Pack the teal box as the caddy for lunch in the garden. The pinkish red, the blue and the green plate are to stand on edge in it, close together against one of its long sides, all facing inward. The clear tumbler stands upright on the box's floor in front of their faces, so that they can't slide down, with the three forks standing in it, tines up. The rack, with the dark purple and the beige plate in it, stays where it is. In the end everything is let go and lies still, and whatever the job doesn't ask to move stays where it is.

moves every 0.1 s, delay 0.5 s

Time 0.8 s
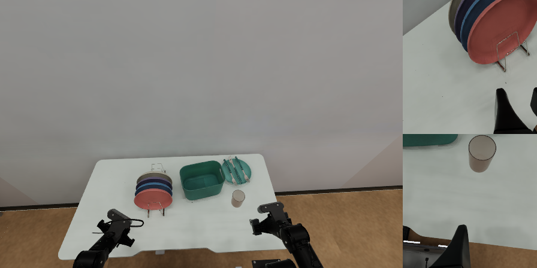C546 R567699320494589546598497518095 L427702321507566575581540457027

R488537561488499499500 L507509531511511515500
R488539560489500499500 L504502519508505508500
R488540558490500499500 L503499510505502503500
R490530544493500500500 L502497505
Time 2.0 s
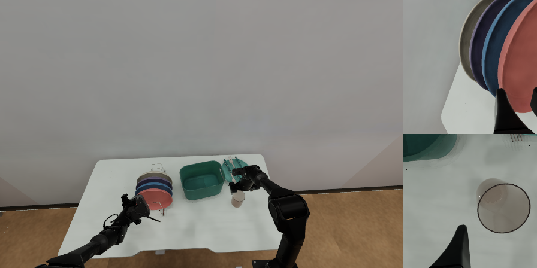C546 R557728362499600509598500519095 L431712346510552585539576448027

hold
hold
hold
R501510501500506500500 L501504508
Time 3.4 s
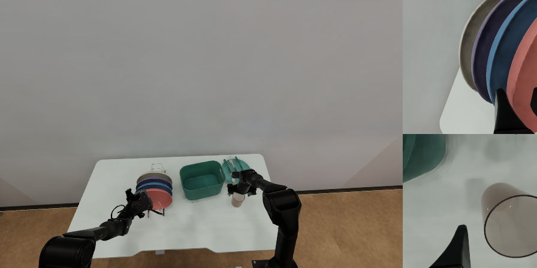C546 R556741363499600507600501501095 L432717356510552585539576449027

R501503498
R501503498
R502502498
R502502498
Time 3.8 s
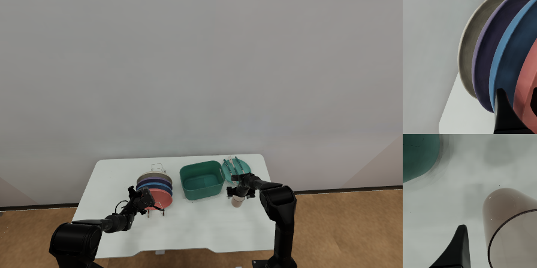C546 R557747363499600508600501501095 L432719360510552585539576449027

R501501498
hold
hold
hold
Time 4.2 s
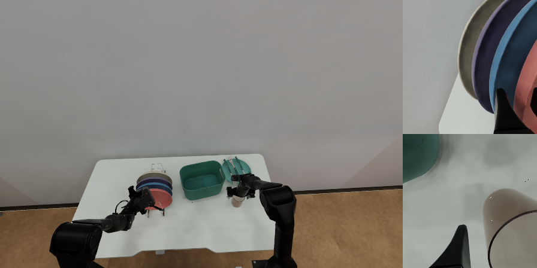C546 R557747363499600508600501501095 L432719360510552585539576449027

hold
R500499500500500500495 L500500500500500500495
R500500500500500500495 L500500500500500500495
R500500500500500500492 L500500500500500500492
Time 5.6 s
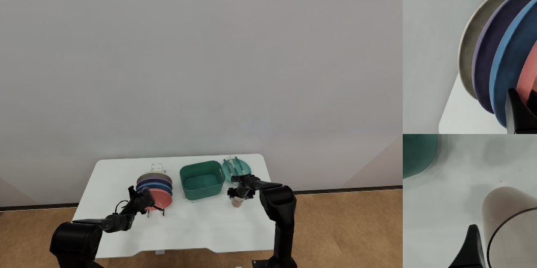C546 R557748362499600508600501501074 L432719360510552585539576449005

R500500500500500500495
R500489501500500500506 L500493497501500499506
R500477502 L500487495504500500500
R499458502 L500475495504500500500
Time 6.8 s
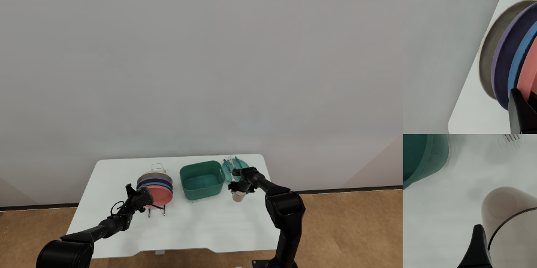C546 R555727364499599511600501503068 L432706359508548587540579453003

R425488533503488503500 L503489498
R430498532503490503500 L501493499
R437502530503492503500 L500493500502501502500
R456500522503495503500 L500492501503501502500
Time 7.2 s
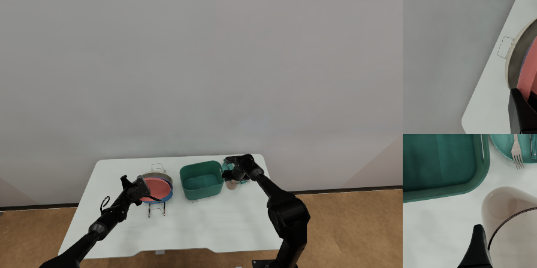C546 R540705371495598521599502516068 L432692360508548587541578453003

R471498515503497502500 L500492501503501501500
R486497508 L500493501
R494495504 L500494501
R498495502 L500497501
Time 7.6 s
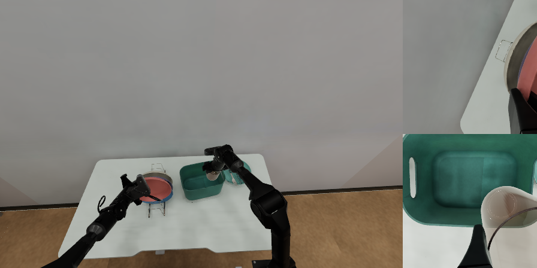C546 R513705382488596524595504530068 L432691359509549587540578452003

R500495502
R500495502
R499495502
R500496501
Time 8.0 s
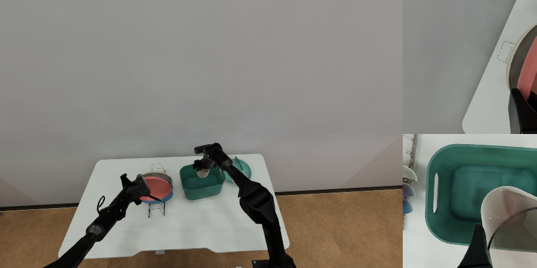C546 R508706384486596525594505532068 L432689359510548587540579453003

R500498501
hold
hold
hold
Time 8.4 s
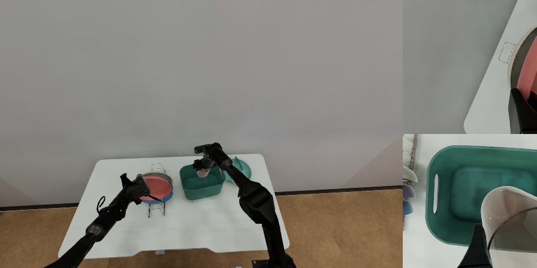C546 R508705384486596525595505532068 L433689359510548587539579453003

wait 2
R500512501498500499490
R499524502496500498490
R499547503492500496490
R499566503489500494490
R500570501489500494490
R500567500490500495490
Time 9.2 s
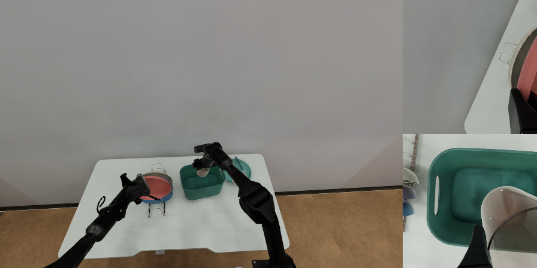C546 R508706384487596524595505532067 L432689359510547588540579453003

R500557501493500497490
R499549503496500498490
R498534504
R499523503
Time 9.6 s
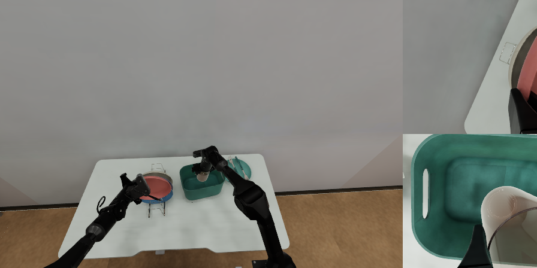C546 R508727384494599512595502531067 L432689359510547588540579453003

R499515504
R499513503
R500511501
R501509499
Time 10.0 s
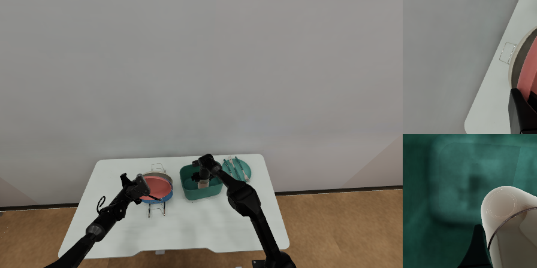C546 R508743383498600506595500532067 L432689359510547588540579453003

R501506499499501500522
R501505499499501500522
R501504499499500500515
R501504499
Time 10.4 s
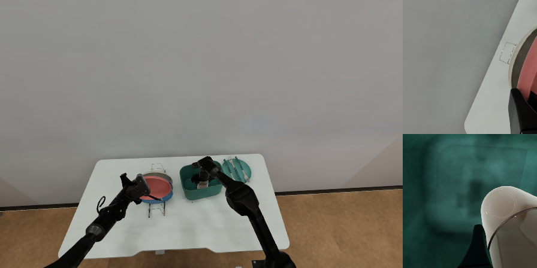C546 R508745385497600508595501532067 L432689359510547588540579453003

R501502499
hold
hold
hold
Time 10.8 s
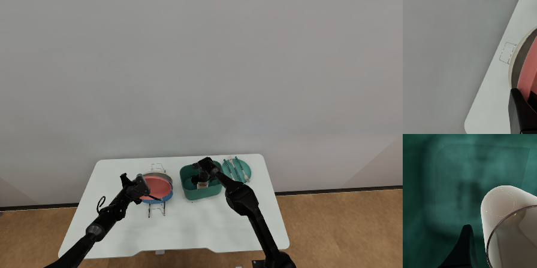C546 R508746384497600507595501531088 L432689359510547588540579453003

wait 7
R500489501501500501500 L500500499500500501490
R499477501502500501500
R500453501505500502500
R500432500506500503500
R517429499508502504460 L505497496501500496497
R533434497510504504460 L510494492503500494497
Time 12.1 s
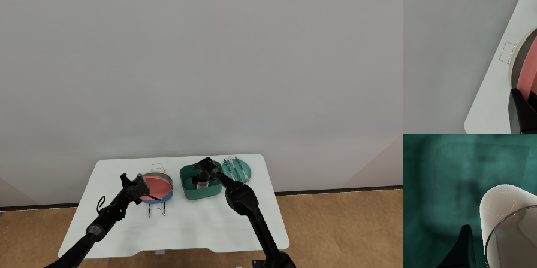C546 R508747384497600507595500531088 L432689359510547588539579453003

R554455499512507504460 L525487486507501482497
R565473503513508504475 L537480482511501473497
R575489507516510504488 L553477501505504470497
R580499510518511503500 L562475522499509473497
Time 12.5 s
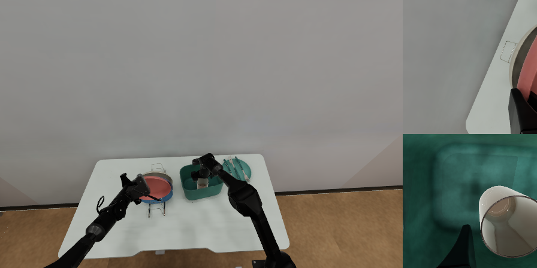C546 R508730385494599513595502531075 L432689359509547588539579453003

R581508516519512502500 L561479536489511486497
R580513521520513501500 L559483539483513498497
R572517525518512500500 L550493533483512510497
R544509519513507499500 L533500521488507511497
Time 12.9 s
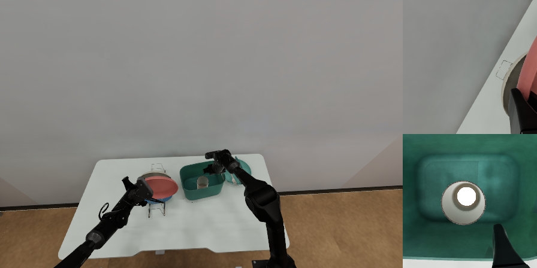C546 R529719385491596526597503523031 L443684356520536591556572459003

R538510519511506499500 L528502521491505514497
R529511515508504499500 L531500526493503519497
R525512513506504499500 L538496530494502522497
R515508508504502499500 L540495530496497523497
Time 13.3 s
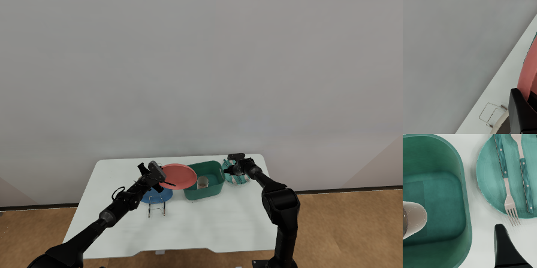C546 R556725391495589545600502508031 L462677370535544583557560444003

R505503505 L539494529499494524497
R500500502 L537494526503491523497
L537493524506490523497
L535495521510488523497
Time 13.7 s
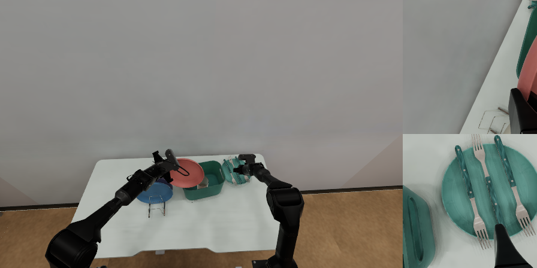C546 R568729397498584554600501502031 L475676381528558576540565435003

L534497519513487523497
L530512515512487520497
L526524512511489517497
L516528508507492512497
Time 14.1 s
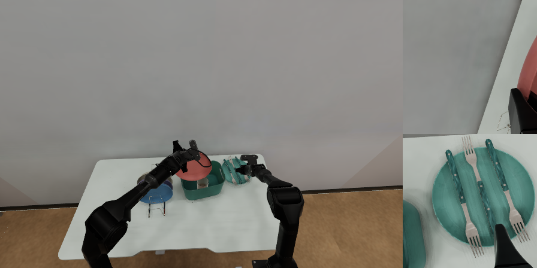C546 R569729397499584555600501501031 L489675391508560579527575440003

L509525505504495507497
L501511502502496503497
L497499501502497501497
L496493500502498501497
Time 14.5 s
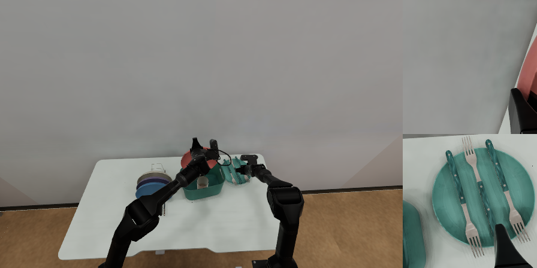C546 R569729397499583555600501501031 L501679396490551585516586451003

L496492499502498501497
L496493499502498501497
L496493499
L496494499
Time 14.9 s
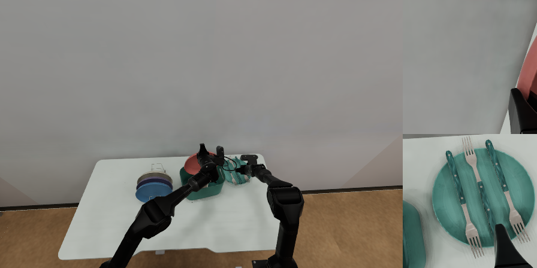C546 R569729397499583555600501501031 L504688398485549586512587452003

L498495499
L498496499
L499497499
L500498499
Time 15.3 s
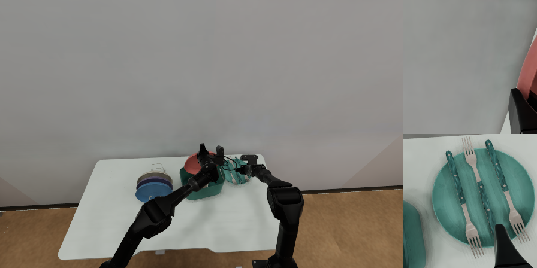C546 R569729397499583555600501501031 L503687398484548587512588454003

hold
hold
hold
hold
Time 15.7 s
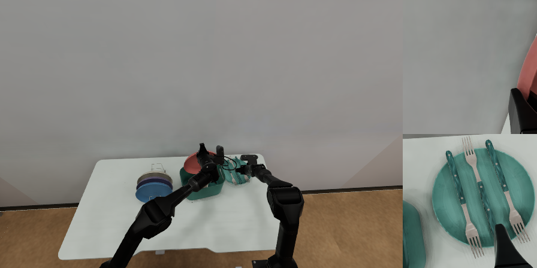C546 R569729397499583555600501501031 L503686398483547587512588454003

L499506504
L499511508
L499524511499499501497
L499536513
L500544512
L500547510
L500547510498501501497
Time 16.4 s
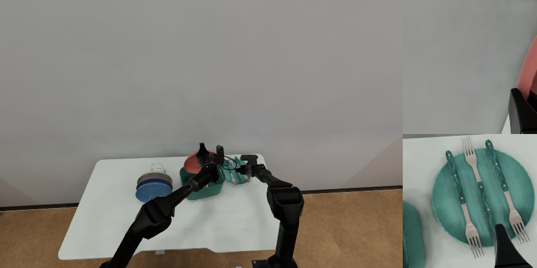C546 R569729397499583555600501501031 L503686398483547587513588455003

L499546511
L498543512497501500497
L497541513496500500497
L497534510497500500497
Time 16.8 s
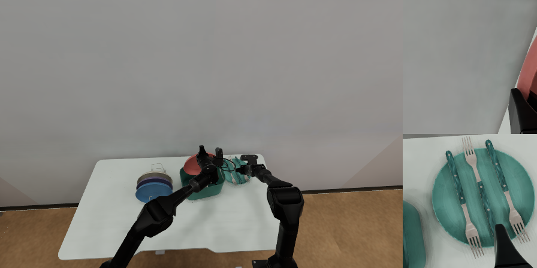C546 R569729397499583555600501501031 L502696400482547586513588455003

L498526508
L499520505
L500517504
L499514504
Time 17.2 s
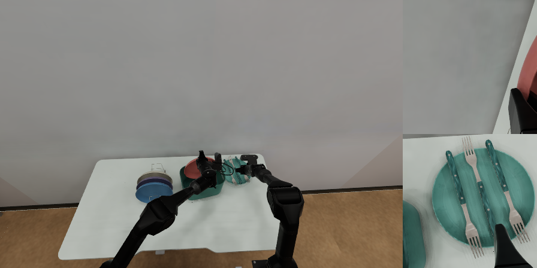C546 R569729397499583555600501501031 L502710403482549585512587452003

L498512503
L497511502
L497510502
L497510503
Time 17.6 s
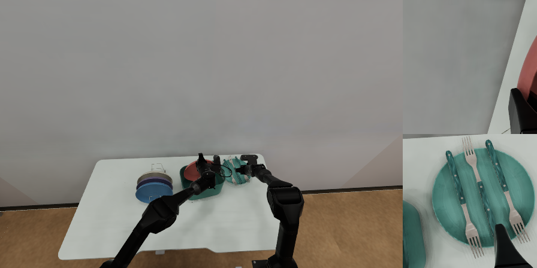C546 R569729397499583555600501501031 L502714404482550585513587452003

L498509503
L498508502
L498505501
L500502500
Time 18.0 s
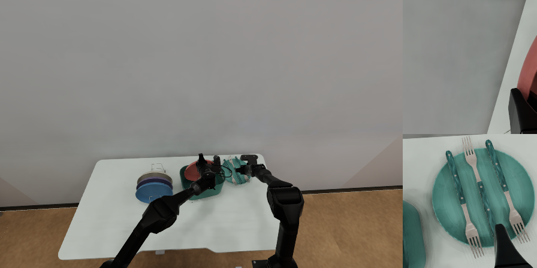C546 R569729397499583555600501501031 L502715404482550585513587452003

L500502500
hold
hold
hold
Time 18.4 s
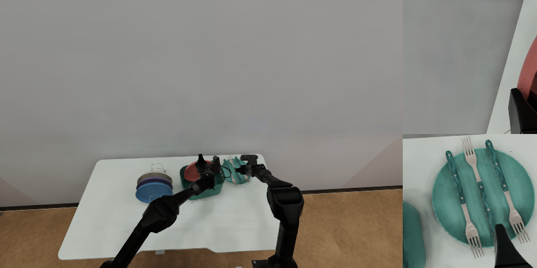C546 R569729397499583555600501501031 L501716404482550585513587452003

L500503499499500500514
L500505498499500500510
L500506497499500500515
L500507496499500500508
L501501496500500500505
L501494495
L501486491
L502479487
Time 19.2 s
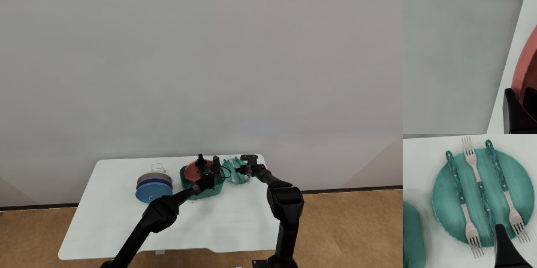C546 R569729397499583555600501501031 L501717404482551584512586451018

L500470479497501498506
L496466473494502497506
L478475471487505494500
L463486473482507491500
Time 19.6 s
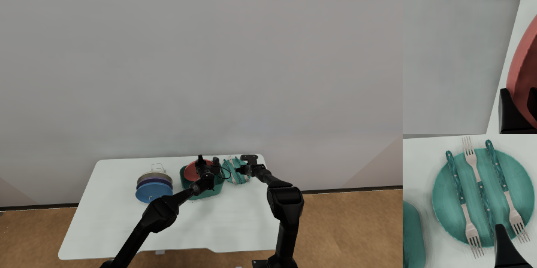C546 R569729397499583555600501501031 L501717404482551584511586451021

L451495474481509488500
L444498474483509486500
L442499470486509485500
L444498466490509485500
